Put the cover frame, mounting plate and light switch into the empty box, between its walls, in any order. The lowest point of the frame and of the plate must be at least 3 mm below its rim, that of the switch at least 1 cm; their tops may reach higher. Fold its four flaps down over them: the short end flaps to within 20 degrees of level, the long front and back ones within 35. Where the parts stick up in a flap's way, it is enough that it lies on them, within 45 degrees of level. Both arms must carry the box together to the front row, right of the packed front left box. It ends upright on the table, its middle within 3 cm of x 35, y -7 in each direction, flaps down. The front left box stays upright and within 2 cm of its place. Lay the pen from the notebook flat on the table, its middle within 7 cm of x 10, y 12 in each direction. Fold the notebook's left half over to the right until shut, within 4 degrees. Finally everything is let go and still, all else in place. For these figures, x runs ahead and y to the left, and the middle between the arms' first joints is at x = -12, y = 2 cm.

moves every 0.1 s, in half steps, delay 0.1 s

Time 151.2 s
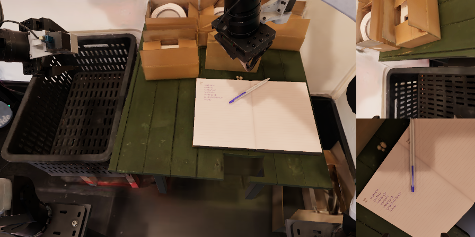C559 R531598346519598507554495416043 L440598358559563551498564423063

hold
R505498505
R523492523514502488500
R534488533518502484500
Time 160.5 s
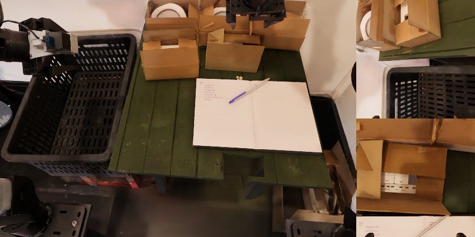C559 R538597375508594534600494493069 L440598358559563551498564423063

R508498503503502494500
R508496503503502494500
R508498503503502494500
R508498503503502494500
R508498503503502494500
R508498503503502494500
R497516524504506499500
R476552557503514506500
R466574574503518510500
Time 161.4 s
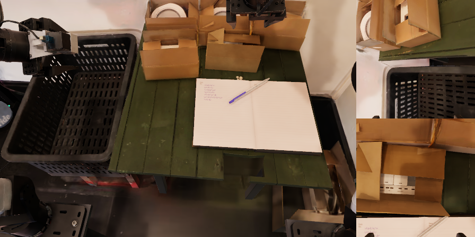C559 R538597376508593535600495492069 L440598358559563551498564423063

R470574563501514510500
R484560530495510505500
R491526511497506506500
R493512507499504504500
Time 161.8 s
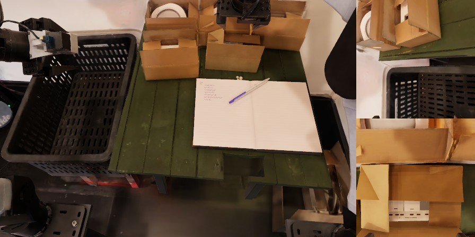C559 R535605383508593535599497487069 L440598358559563551498564423063

R493514507
R493514507
R493514507
R493514507
R493514505
R495514505
R495514505
R493514505
R493516505
R495514505
R495524507496502503505
R495532507496502503505
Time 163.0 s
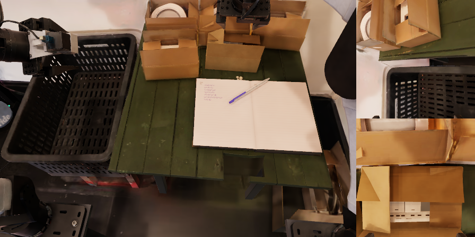C559 R535605383508593536599497486071 L440598358559563551498564423063

R493550509491502505506
R494568511487502504500
R497584510481502504500
R497590508479502503500
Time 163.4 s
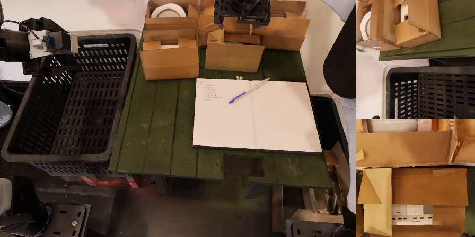C559 R535609384506594534599498486076 L440598358559563551498564423063

R495580505481502504500
R496564503485502504500
R496554503487500504500
R496554503487500504500
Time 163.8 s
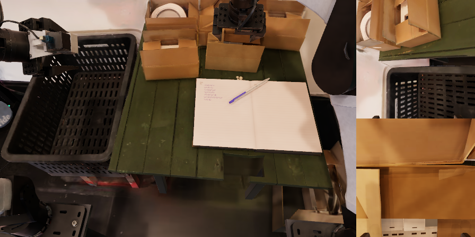C559 R535617385506596528599498486076 L440598358559563551498564423063

R496552503487502504500
R496552501487502504500
R496544499490500503500
R498538498492500503500
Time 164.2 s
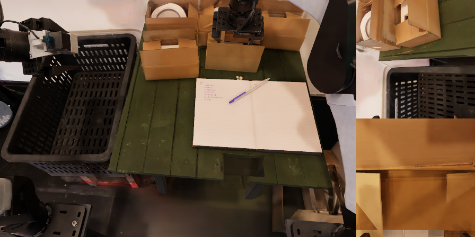C559 R534620385505597525599499486076 L440598358559563551498564423063

R498532500492500501500
R500528498494502501500
R500516498
R501502496498502500500
R499482494500500498500
R499466490504500499500
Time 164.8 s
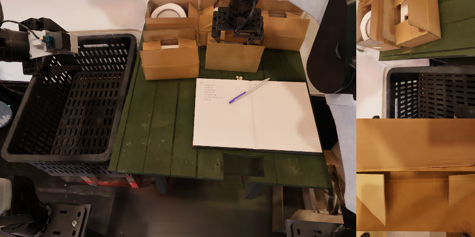C559 R534620386504597526599499486076 L440598358559563551498564423063

R500446482508502497500
R503426478512502498500
R497426459513502496500
R493442447511502495500
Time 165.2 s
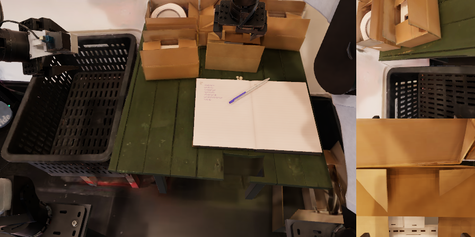C559 R535611384505595531599500485076 L440598358559563551498564423063

R490474440506502497500
R490494450506502497500
R492502465506504499500
R493502479506504499500
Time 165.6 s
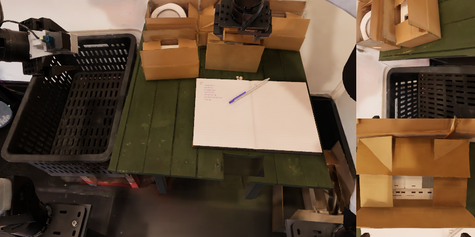C559 R534607373506595532599498486076 L440598358559563551498564423063

R494504487506504501500
R493506489506504501500
R495510489
R495510489
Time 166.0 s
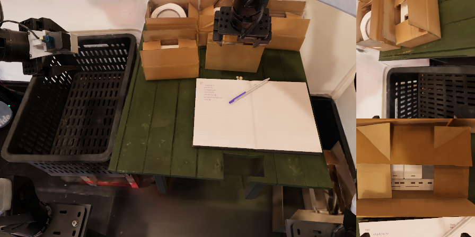C559 R533609371506594533599498485076 L440598358559563551498564423063

R495506493
R495506495
R496506499
R496504498
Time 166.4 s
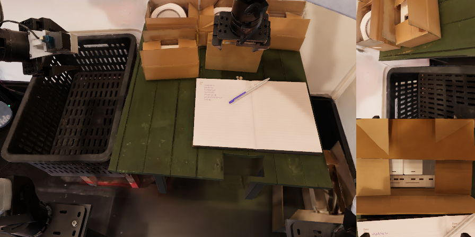C559 R533611370506594534599499485076 L440598358559563551498564423063

hold
hold
R498496498
R498496498
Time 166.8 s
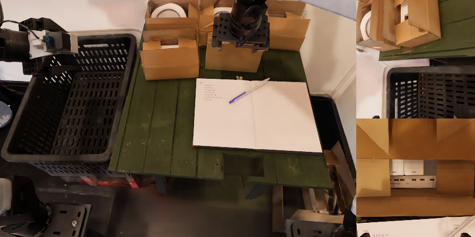C559 R533611370506594534599499485076 L440598358559563551498564423064

hold
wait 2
R498506500
R498510502
R499520508
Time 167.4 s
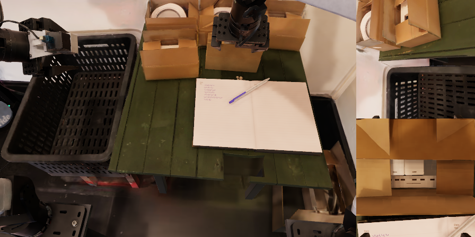C559 R532611370506594535599499485076 L440598358559563551498564423064

R502526514
R503528527
R506530535
R506534543494500497500
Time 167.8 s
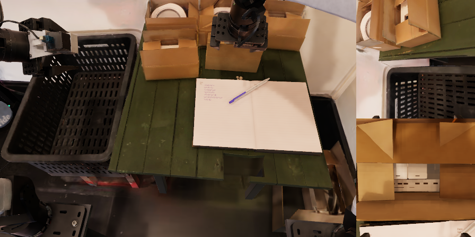C559 R532612372505593537599500485076 L440598358559563551498564423064

R510538550492498497500
R512542546488498496500
R514548534484496498500
R511554524480496497500
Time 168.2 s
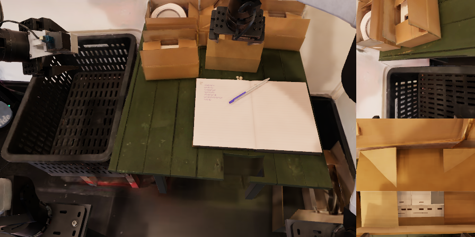C559 R532613380506592538599500483076 L440598358559563551498564423064

R510560515480496499500
R507560509480496499500
R505562505480496501500
R504554502482496502500
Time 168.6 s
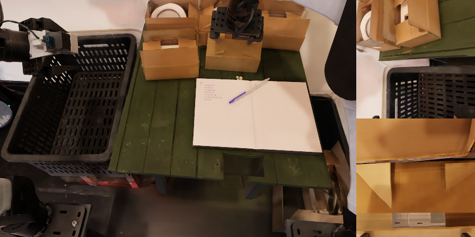C559 R533618383506594534599499484076 L440598358559563551498564423064

R504548501484496502500
R504538497486496500500
R502532496488496500500
R502516496490498501500
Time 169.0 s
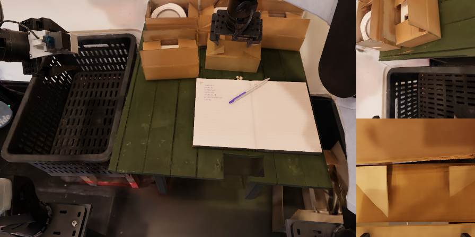C559 R533619384506595532599499484076 L440598358559563551498564423064

R503504494492498501500
R504484488494500499500
R504470482
R506452467496506499492
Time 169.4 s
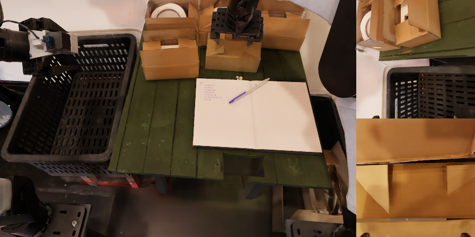C559 R534617383506595531599499484076 L440598358559563551498564423064

R512436457500512500492
R513428443500518500484
R514430435500520498488
R513456445496518498492
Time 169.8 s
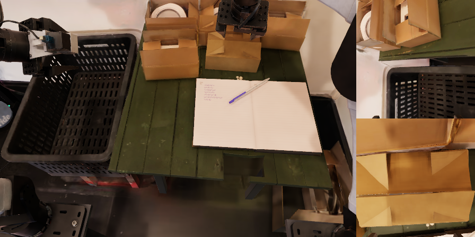C559 R534605378507594534598501478058 L440598358559563551498564423064

R514482455493514495500
R514502472493510495500
R511512479491506495500
R508510485492504497500
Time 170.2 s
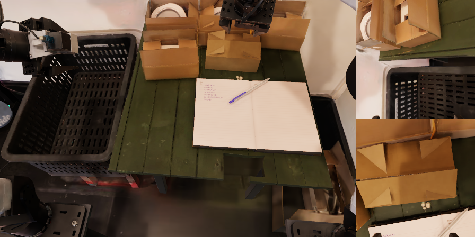C559 R535602374509594533596500473057 L440598358559563551498564423064

R506504489494502497500
R505504491
R505504493
R505504493
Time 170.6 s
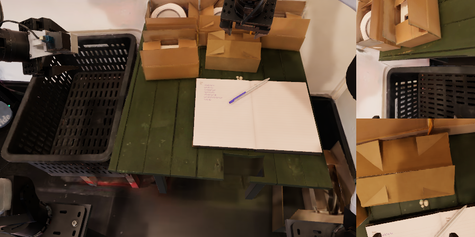C559 R536602373510594532596500472057 L440598358559563551498564423064

R505504493
R503504492
R503504492
R505504493
R505504493
R503504492
R503504492
R506508489496506498500
R508514483496512498500
R512528473496524498500
R514534468498534498500
R517538466500544500494
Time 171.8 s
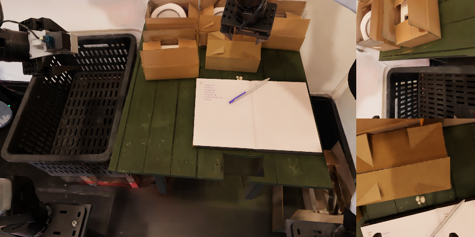C559 R537606369514595529593497464057 L440598358559563551498564423064

R518538468502550500494
R520538468504554501494
R521540466504556501500
R521542464504558501500
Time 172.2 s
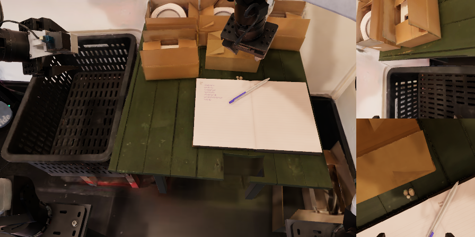C559 R539613363521595524582496443049 L440598358559563551498564423064

R521544462504560499500
R521544462504558499495
R521544462504556499495
R518540472504542499500
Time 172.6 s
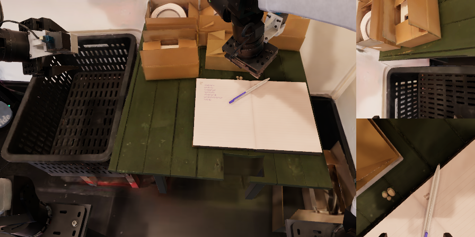C559 R542621357527595518564497423045 L440598358559563551498564423064

R512538483504530499500
R509524493502518498500
R506524497500510498500
R506526497501506496500
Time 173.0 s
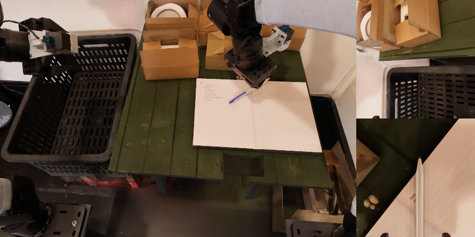C559 R543625356528594517554500416045 L440598358559563551498564423064

R507534493497504496500
R509534491497502494500
R507532493495502493500
R507534493495500493500
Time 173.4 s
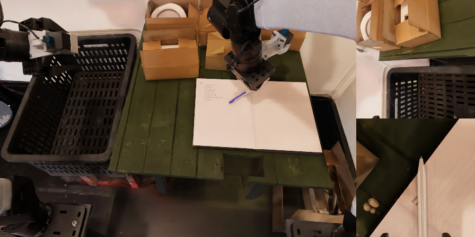C559 R543627356528594518553501415045 L440598358559563551498564423064

R507534493495500493500
R509538489493500493500
R509534489491500493500
R509528491491500493500
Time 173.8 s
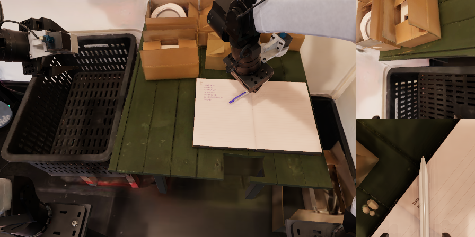C559 R543629356527594520553503415045 L440598358559563551498564423064

R509526489491500493500
R509526489491500493500
R511528489491500493500
R512526487489500493500
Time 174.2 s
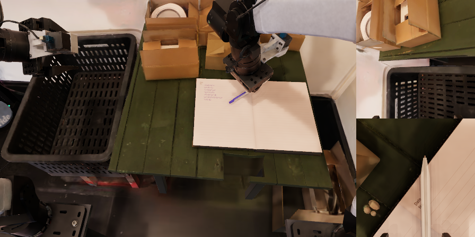C559 R542629356527594520553503415045 L440598358559563551498564423064

R512528485489500491500
R512526485489500491500
R512526485489500491500
R512526485489500491500
R512526487489500493500
R512526487489500493500
R509524489491500493500
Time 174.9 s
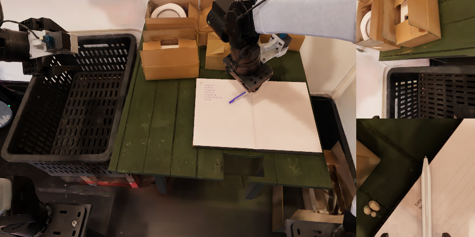C559 R542630356527594520553503415045 L440598358559563551498564423064

R509520489493500493500
R509520489493500493500
R509520489493500493500
R507520489493500495500
R507520489493500495500
R507518489493500495500
R507518489493500495500
R507518491493500495500
R507518491493500495500
R507518491493500495500
R507518491493500495500
R510524487493500495495
R512528485493500495495
R510522487495500495494
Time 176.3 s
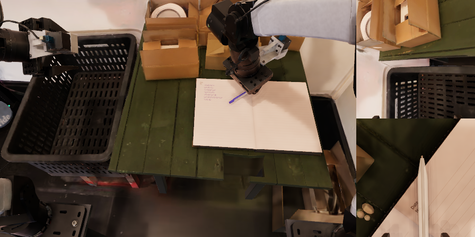C559 R543632355529594518553500415041 L440598358559563551498564423064

R507514495496500498494
R507512495496500498494
R507512493496500498495
R507512493
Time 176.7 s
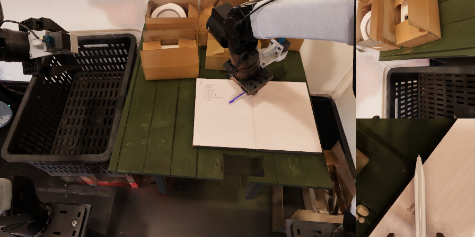C559 R543632355529594519553501415034 L440598358559563551498564423064

R507512491494500497500
R509512491494500497500
R509512491494500497500
R509512489494500497500
R509512489494500497495
R509512491494500497495
R509512489495500495494
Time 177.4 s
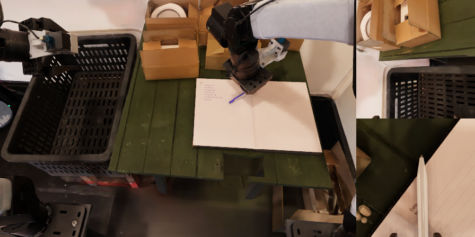C559 R543632356528594519553502415029 L440598358559563551498564423064

R510512487493500495495
R510512487493500495500
R510512487492500497500
R510512487492500497500
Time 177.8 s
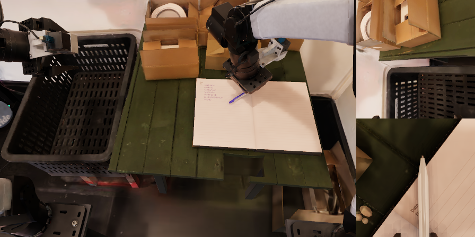C559 R543632356528594520553502415025 L440598358559563551498564423064

R510512487492500497500
R510512487492500497495
R510512487492500497495
R508512487492500497494
R508512485492500497494
R506510485492500497494
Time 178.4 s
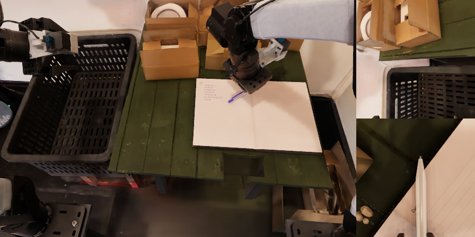C559 R543632356528594520553502415017 L440598358559563551498564423064

R506510485492500497494
R506512485492500497494
R508510485492500497495
R508512483490500497495
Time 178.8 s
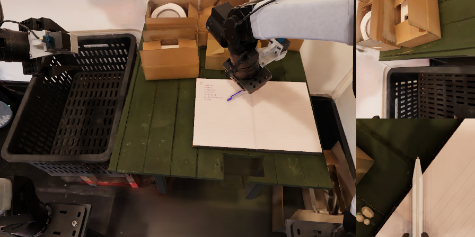C559 R543632356529594521553502415009 L440598358559563551498564423064

R506512483490500497495
R506512483490500497495
R506510483490500497495
R506510483490500497495
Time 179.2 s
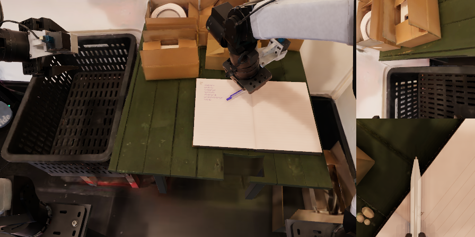C559 R543632356529594521553502415007 L440598358559563551498564423064

R506512483490500497507
R508510483490500497500
R508500483490500497500
R508488483490500497500
R504462482490500497500
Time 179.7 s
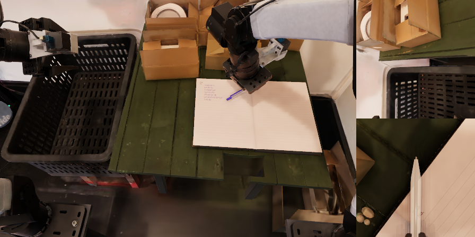C559 R543632356529594520553501415007 L440598358559563551498564423064

R500434486494498499500
R477416487500492502500
R460410483503484504500
R437418470503474504500
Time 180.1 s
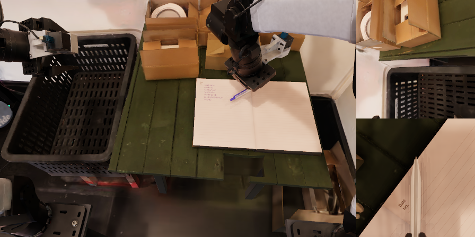C559 R543627352532594515555494416007 L440598358559563551498564423064

R422428462505466507500
R430440467507468507500
R428450466507468509500
R428458464505468509500
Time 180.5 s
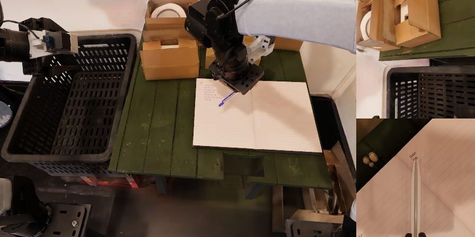C559 R532621346529594520568494427007 L440598358559563551498564423064

R426462462505466507500
R420468461503464506500
R416468463505462509500
R419468469505464509500
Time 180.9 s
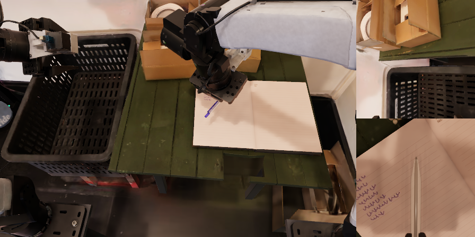C559 R521621339526594524580493440007 L440598358559563551498564423064

R412470476505464511500
R405474484505462511500
R403478489505464511500
R399492489503462508500
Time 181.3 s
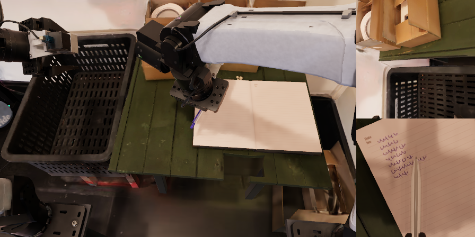C559 R509619334520594529590495456007 L440598358559563551498564423064

R397498489501462508500
R398498491501462510500
R394494490501462510500
R392494490501460510500
